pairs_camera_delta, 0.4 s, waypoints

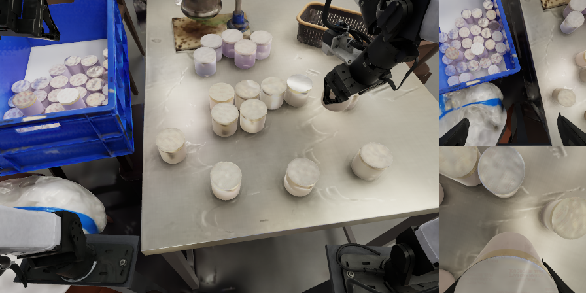R 267 -117 609, -9 28 96, 90 -39 20, 65. L -309 -179 431, 4 6 100, 100 5 -4, 92. Camera 565, -3 -55 -83

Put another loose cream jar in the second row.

R: position x=-82 y=+7 z=+21 rotation rx=-4.0 ry=-13.3 rz=-19.3 grip=-7 | L: position x=+0 y=+0 z=+0
